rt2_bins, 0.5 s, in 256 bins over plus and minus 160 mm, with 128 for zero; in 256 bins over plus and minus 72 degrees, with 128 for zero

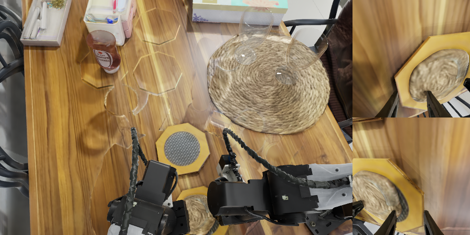R 129 -52 33, 8 28 -96, -36 -89 -29, 39. L 164 52 28, -18 -30 -94, -33 -88 34, 39. Camera 138 71 714, 34 -20 -92, -51 -86 0

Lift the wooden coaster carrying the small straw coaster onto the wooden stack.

0 128 128 128 128 128 128 150 129 128 129 128 128 128 150
